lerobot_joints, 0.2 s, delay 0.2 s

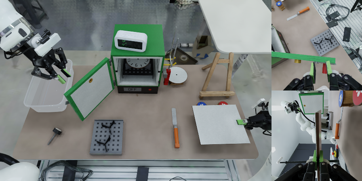R joints 3 27 -51 -129 53 53 -78, 327 -470 114, -2 100 0, 0 0 -100, 7. L joints -95 -60 54 -109 15 84 66, 392 269 367, -26 -52 -82, -90 43 2, 28. Camera 1 -1 867, 56 1 -83, 1 -100 -1
{"right_j1.pos": 2.7, "right_j2.pos": 27.5, "right_j3.pos": -51.3, "right_j4.pos": -128.8, "right_j5.pos": 52.6, "right_j6.pos": 52.7, "right_j7.pos": -78.3, "right_grip.pos": 8, "left_j1.pos": -94.6, "left_j2.pos": -59.7, "left_j3.pos": 54.2, "left_j4.pos": -108.6, "left_j5.pos": 15.0, "left_j6.pos": 83.6, "left_j7.pos": 65.9, "left_grip.pos": 32}

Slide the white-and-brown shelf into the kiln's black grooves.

{"right_j1.pos": 11.2, "right_j2.pos": 16.3, "right_j3.pos": -52.6, "right_j4.pos": -137.2, "right_j5.pos": 57.4, "right_j6.pos": 60.1, "right_j7.pos": -70.1, "right_grip.pos": 1, "left_j1.pos": -87.5, "left_j2.pos": -62.1, "left_j3.pos": 46.3, "left_j4.pos": -121.5, "left_j5.pos": 20.4, "left_j6.pos": 96.2, "left_j7.pos": 62.0, "left_grip.pos": 32}
